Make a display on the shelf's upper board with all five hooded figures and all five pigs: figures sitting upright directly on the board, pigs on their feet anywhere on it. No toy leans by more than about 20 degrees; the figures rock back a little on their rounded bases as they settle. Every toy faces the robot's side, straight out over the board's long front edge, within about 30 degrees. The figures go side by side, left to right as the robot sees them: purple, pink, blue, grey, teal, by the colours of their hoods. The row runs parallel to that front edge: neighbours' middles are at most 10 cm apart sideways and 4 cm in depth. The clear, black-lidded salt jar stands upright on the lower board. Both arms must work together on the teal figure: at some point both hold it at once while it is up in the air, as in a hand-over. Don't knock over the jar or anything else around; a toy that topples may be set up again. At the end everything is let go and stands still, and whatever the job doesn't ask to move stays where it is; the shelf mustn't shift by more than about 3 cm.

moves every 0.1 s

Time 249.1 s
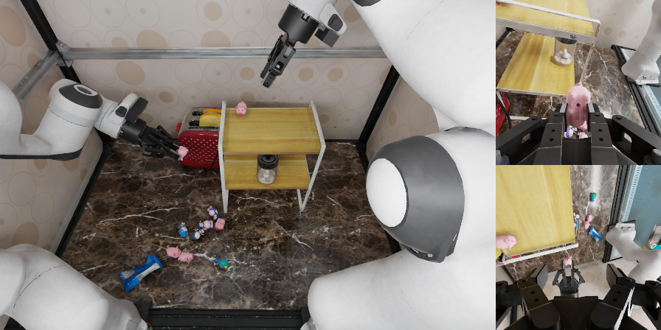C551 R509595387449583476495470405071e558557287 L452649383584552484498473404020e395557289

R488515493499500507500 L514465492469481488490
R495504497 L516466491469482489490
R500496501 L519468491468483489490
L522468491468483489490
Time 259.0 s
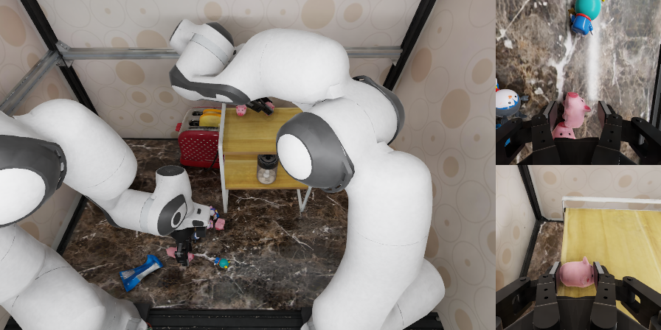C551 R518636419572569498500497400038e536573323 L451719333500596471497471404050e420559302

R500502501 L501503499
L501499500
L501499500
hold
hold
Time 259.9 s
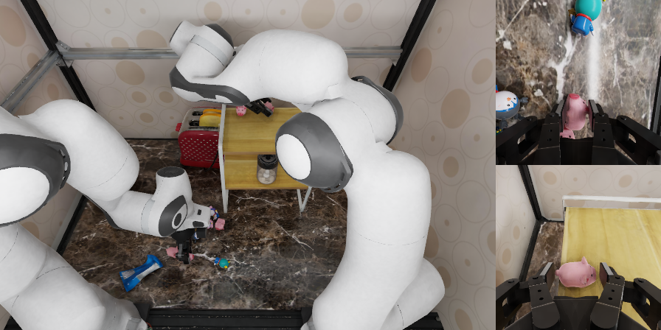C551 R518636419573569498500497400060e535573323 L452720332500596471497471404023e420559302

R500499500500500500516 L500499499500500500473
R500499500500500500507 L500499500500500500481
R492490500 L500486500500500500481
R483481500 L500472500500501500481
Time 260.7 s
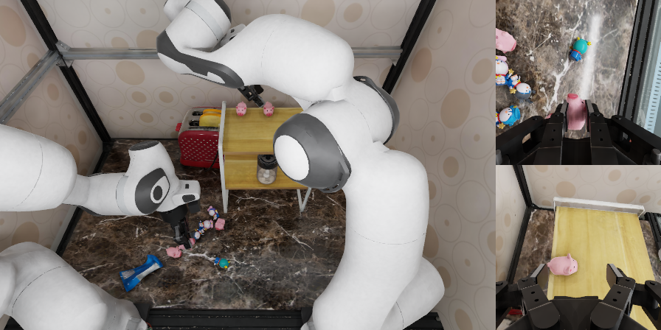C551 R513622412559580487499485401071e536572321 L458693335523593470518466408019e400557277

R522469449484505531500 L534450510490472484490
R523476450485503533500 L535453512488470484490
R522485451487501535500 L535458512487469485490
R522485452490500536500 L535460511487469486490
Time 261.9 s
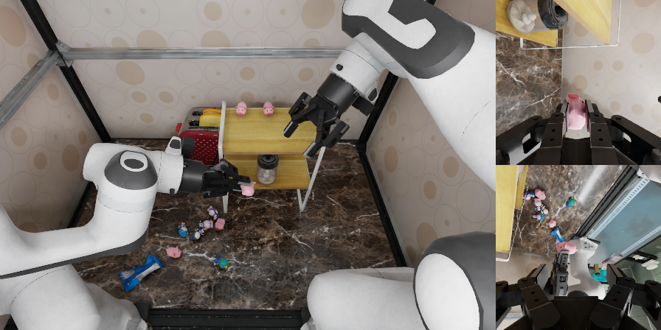C551 R526613353441573465545493411071e561559258 L501636346590541516540409506019e381566254

R489512492501499507500 L533456505494479484490
R496504498 L533460505495481485490
R501498501 L529478507497487490490
L525493510499491493490
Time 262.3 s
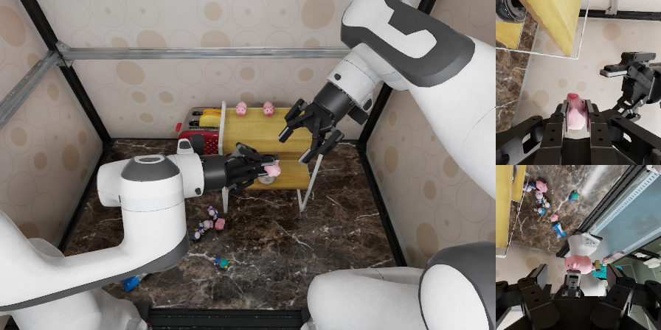C551 R524615352439571465546496411071e562559257 L514622347590525534519404520019e387565252

L511503509499496497490
L503501504
L498500498
L498501499
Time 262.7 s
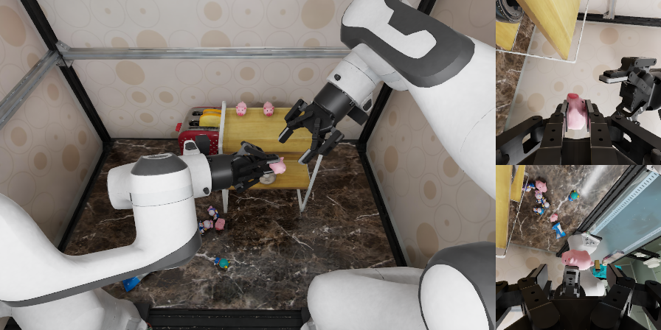C551 R524615351439571465546496411071e562559257 L516622349590524536517404521019e392564253

L499502500
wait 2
R492506496500499495500
R484512492500498490500
R482516492501498492500
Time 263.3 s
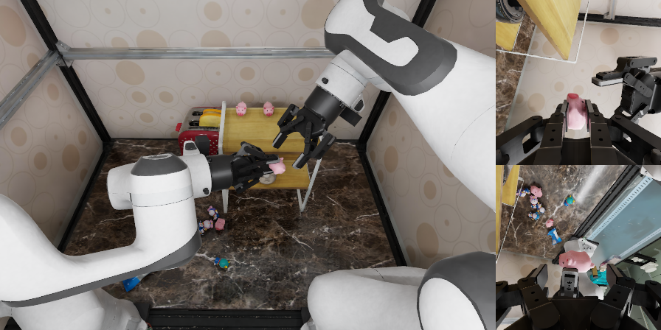C551 R521617350444574463547492412071e561560256 L516622349590524536517404521019e391564253

R488515493
R496513496
R494511496
R494505498
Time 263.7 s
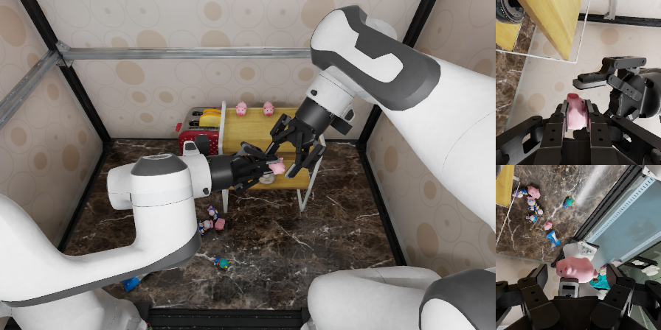C551 R517623347446576463547492412071e561560253 L516622349590524536517404521019e392564253

R498501499
hold
hold
hold
hold
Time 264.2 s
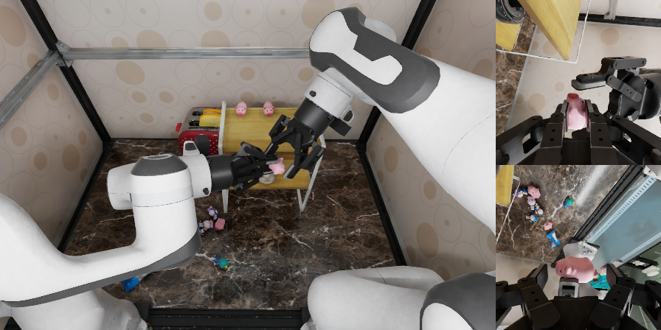C551 R516623347446576464547492412071e561560253 L516622349590524536517404521019e392564253

R500500501500500500460
R500500501500500500460
R500500501500500500460
R500500501500500500460
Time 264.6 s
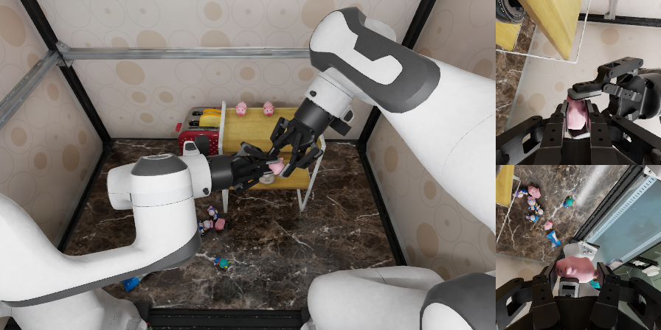C551 R516623347446576464547492412048e561560253 L516622349590524536517404521019e391564253

R500500501500500500460
R500500500499500500461
R500500500499500499461
R500500500500500499461
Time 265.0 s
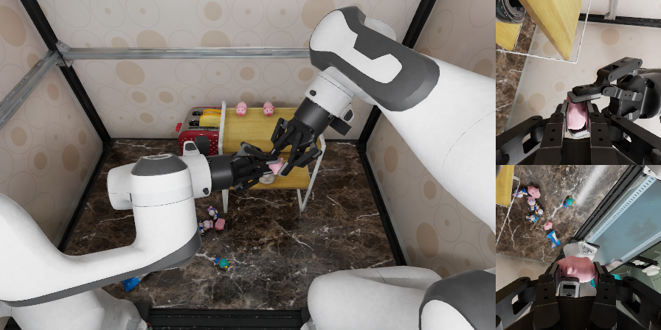C551 R516623347446576464547491412039e561560253 L516622349590524536517404521019e391564253

hold
hold
hold
L500499500500500500527
L500499500500500500527
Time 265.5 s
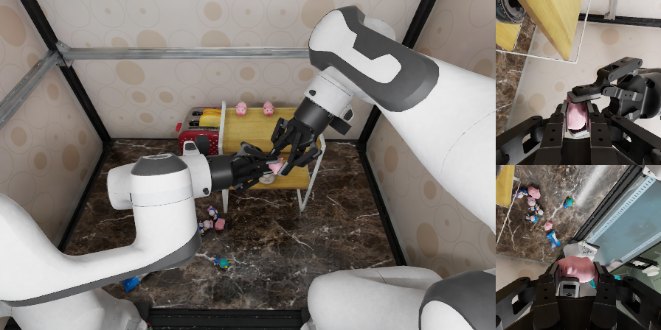C551 R516623347446576464547491412039e560560253 L516622349590524536517404521023e391564253

L500499500500500500527
L500500500500500500518
L488498495500500500509
L477495490
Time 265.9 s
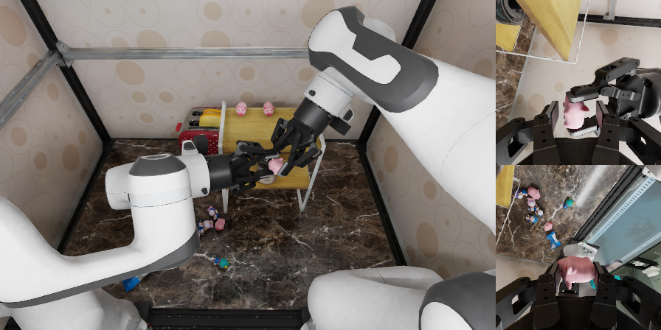C551 R516623347447576464547491412039e560560253 L514621349590524537517404520046e389565252

L471501489497501501500
L476510493494502502500
R504489505504493501490 L478530504488503505500
R509478510508486501490 L476542510484504506500
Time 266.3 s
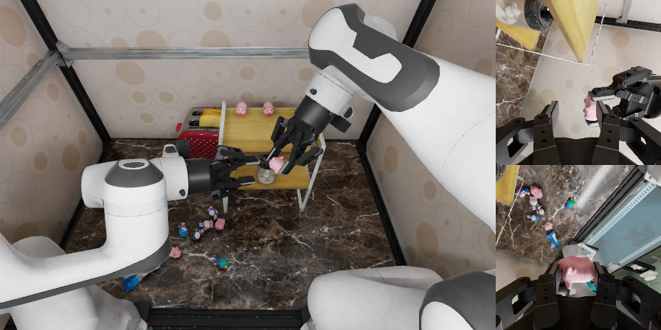C551 R517622348447577464550494414039e561560253 L505626347590530533521406528046e380568252

R513470523512477500490 L473553511480505509500
R515472532514470499490 L473554511478505510500
R514480539514467499490 L471553510477504513500
R514484538513466500490 L469553508477503514500e513489523
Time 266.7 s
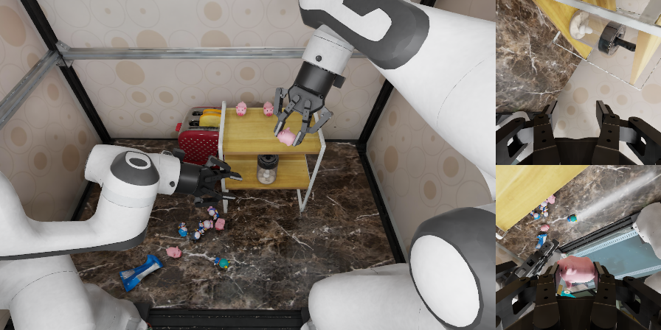C551 R523610361465586463584511447039e561557268 L492652352583554513539427556046e380563265

R514489536512466501490 L463550504477500518500
R513491535511466501490 L460547500477499520500
R511493536510465501490 L455542493477496524500
R511495536509465500490 L452540490478493526500
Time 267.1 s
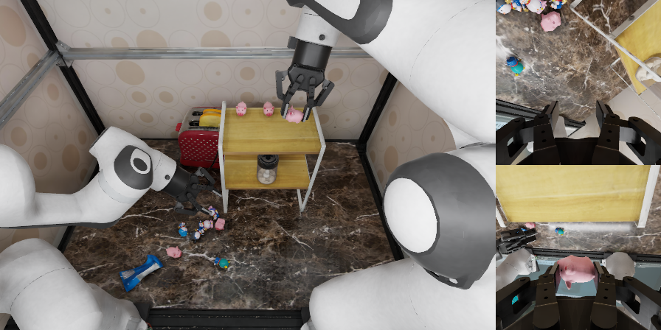C551 R528608374480591464598518491039e560556281 L477669352566575497552458574046e388560268

R510497536509465500490 L451538487481490529500
R510499536508464500490 L452538486482488530500
R510503538508465500490 L453540486484486531500
R510506539507465500490 L454541486486485531500
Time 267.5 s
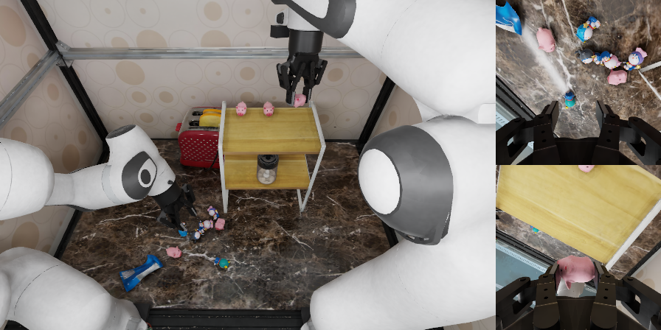C551 R533608391499596472585515550039e557558294 L454688346526595482544505590046e401558270

R510510540507464499490 L461544487489486528500
R509512539507464498490 L467546486491486526500
R508517541506464497490 L480541490494490519500
R508521541505465497490 L490532493496494514500
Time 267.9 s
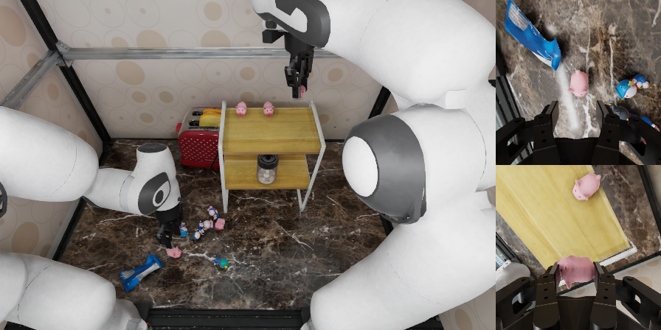C551 R538613407514598485547507588039e554559300 L442705341498596473523527594046e411556285

R508531538505466495490 L497515498498496507500
R507537533504467494490 L498504500
R504538519503474495490 L499498501
R501533511502481496490 L499499499
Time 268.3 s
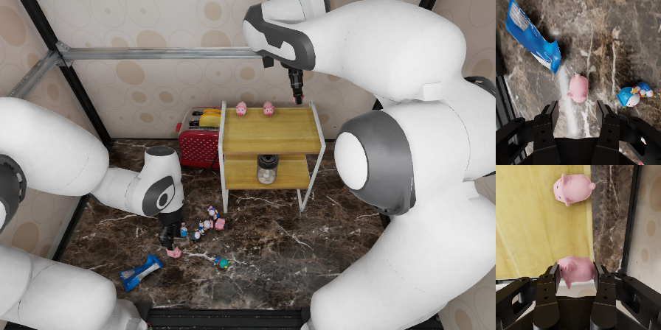C551 R540626418524597497509501600039e553560303 L442708341495596472519528594046e413557290

R501516502501490498490
R500504499
R500497499
hold
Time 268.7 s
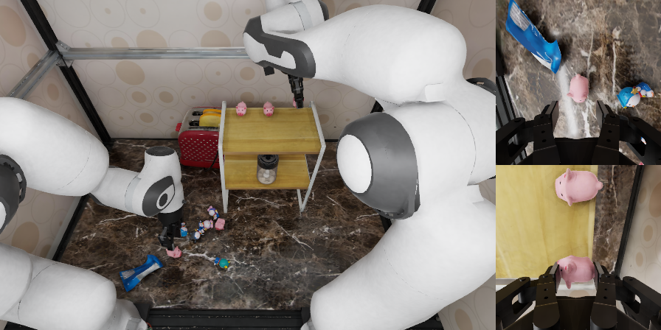C551 R541630419526597500501499600039e553560302 L442708341495596472519528594046e413557290

R499502500
hold
hold
hold
hold
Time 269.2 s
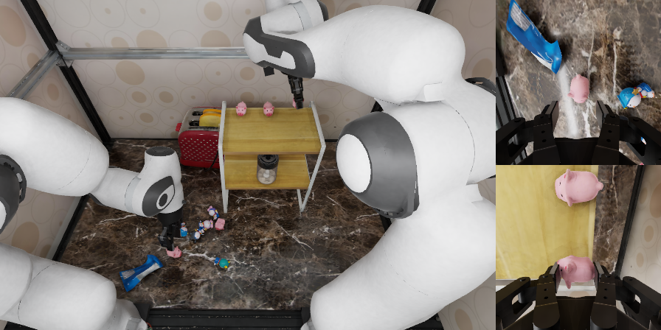C551 R541630419526597500501500600039e553560302 L442708341495596472519529594046e413557290

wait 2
R499505500499499498490 L499509498501500501506
R499511500498497496490 L498517496502499501506
R499514501498497495490 L497524495502499501506
R500513501499498496490 L497524495
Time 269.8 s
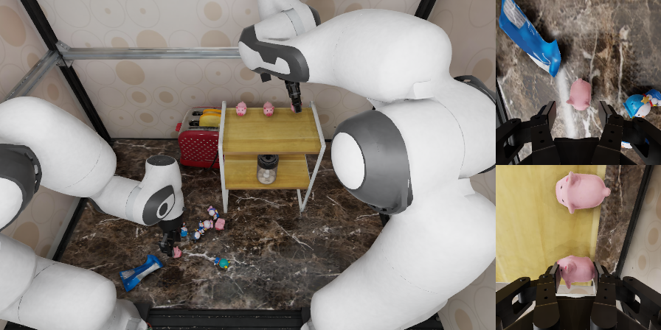C551 R540635419530595498497503600038e552560304 L441715338494596473518528595052e415558296

R501509501 L499520497
R501508500 L499517497
R500504500 L499509499
L499503500
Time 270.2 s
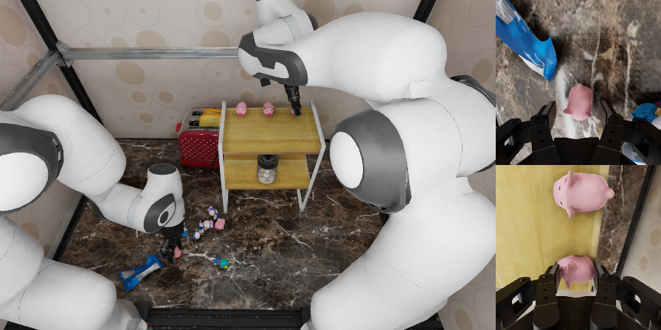C551 R540637419531595498497503600038e552561305 L441720337494596473518528595052e417559304

hold
hold
hold
R501500500500500500533 L500499501501500501460
R501500500500500500533 L500499501501500501460
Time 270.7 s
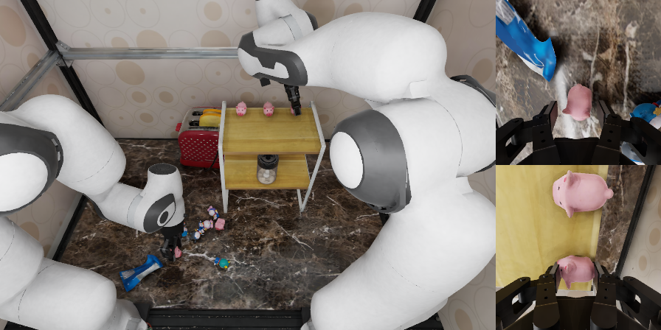C551 R540637419531595498497503600042e552561305 L441720338493596474517527595044e417559303

R501500500500500500533 L500500500501501500460
R500500500500500500525 L500500499500500500461
R500500500500500500516 L500500499500500500471
R500500500500500500507 L500500500500500500477
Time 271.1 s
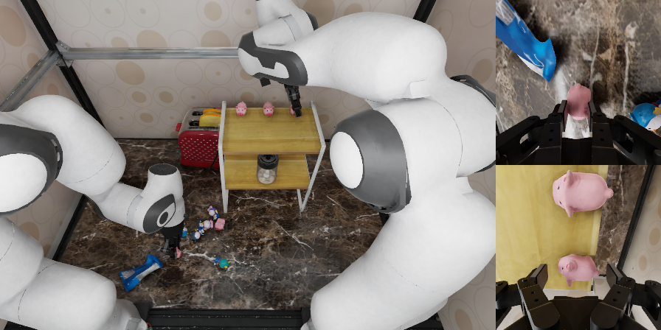C551 R540637419531595498497503600071e552561305 L441720337493596474517527595024e417559302

L500500500500500500477
L500500500500500500477
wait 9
R497488500 L500485500
R494476500 L500470500
R495468496500499501500 L502448504498501499490
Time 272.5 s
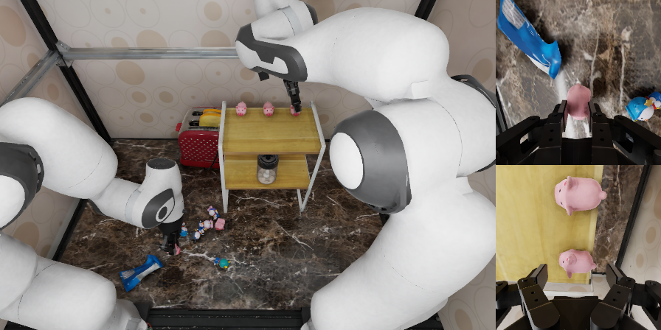C551 R539631419531595499497502600071e552560303 L441712338493596474518527595023e414557293

R499470492501498503500 L503439507496502498490
R515478480502497506500 L507436517494503498490
R527481469503495507500 L509438523493503498490
R538489459503495508500 L510442529493504498490
